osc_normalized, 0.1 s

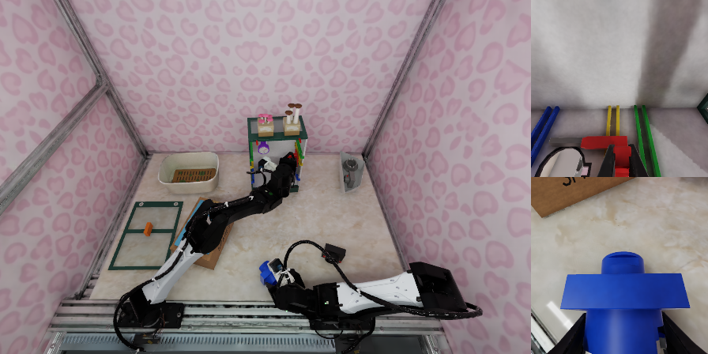R 105 -97 40, 59 51 -63, 64 -77 -2, 62. L 541 -161 198, 97 -23 -1, 0 -1 100, 13. Camera -145 -62 880, 64 0 -77, 1 -100 0

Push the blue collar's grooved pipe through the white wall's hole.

[0.000, 0.000, 0.000, 0.000, 0.000, 0.000, 0.53, 0.000, 0.000, 0.000, 0.000, 0.000, 0.000, 1.00]
